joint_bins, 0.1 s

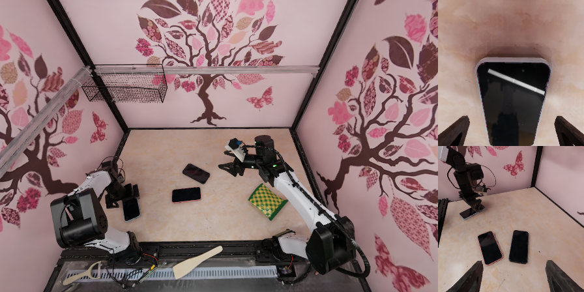R joints 18 72 58 -16 -47 -23, 299 -78 269, 34 87 -35, 93 -36 0, 67. L joints 22 87 51 -54 1 -3, 224 391 38, -1 -1 -100, 41 -91 1, 93. Camera -130 -45 877, 64 -2 -77, -2 -100 0

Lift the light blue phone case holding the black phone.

128 128 128 128 128 128 183 128 129 127 130 128 128 255
